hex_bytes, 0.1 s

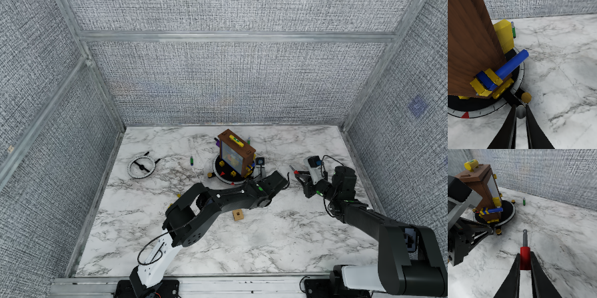R 289 760 489, -51 41 76, 84 3 55, 15. L 133 827 506, 1 65 76, 100 1 -3, 15. Camera 885, 0 78 63, 100 0 0

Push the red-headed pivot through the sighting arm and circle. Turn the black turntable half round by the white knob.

8048038007FA802806FFF87385C8747F28017F7FFF
